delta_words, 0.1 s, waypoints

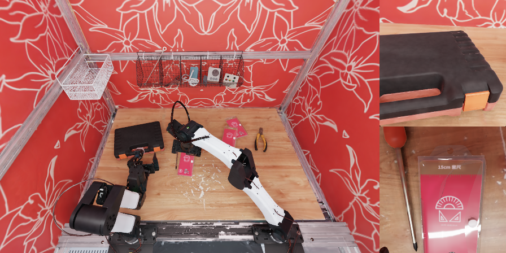R -22 786 480, -4 98 21, 99 7 -12, 93. L -230 785 455, -7 24 97, 100 -2 8, 93. Camera 875, -1 77 64, 100 1 0

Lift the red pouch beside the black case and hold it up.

R right 1 down 5 near 2 tipnear 1 tipright 1
